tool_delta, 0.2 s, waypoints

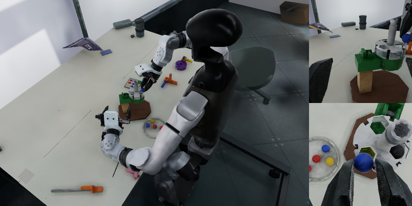R -46 660 630, -49 83 -28, -50 0 87, 19. L -145 647 510, 5 -2 100, 100 0 -5, 79. Camera 825, 0 77 64, 100 0 0

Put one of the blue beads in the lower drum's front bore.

R503504507499501502488 L500500500500500500501
